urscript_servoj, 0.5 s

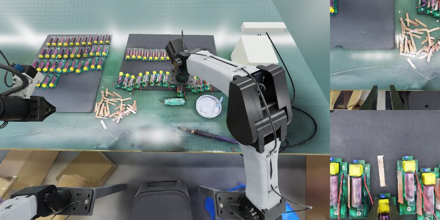R joints 27 135 107 -43 12 29, 489 -106 24, 38 -5 -92, -8 -100 2, 15. L joints 6 67 60 -59 2 6, 265 330 175, 41 0 -91, 0 -100 0, 19. Camera 81 -45 566, 43 2 -90, 2 -100 -1
servoj([0.4639, 2.3480, 1.8654, -0.7549, 0.2139, 0.5036]) # right
rq_move(215) # right
servoj([0.1021, 1.1668, 1.0537, -1.0361, 0.0433, 0.0988]) # left
rq_move(202) # left

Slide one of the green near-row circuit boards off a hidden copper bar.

servoj([0.4645, 2.3334, 1.8728, -0.7487, 0.2076, 0.5019]) # right
rq_move(227) # right
rq_move(200) # left
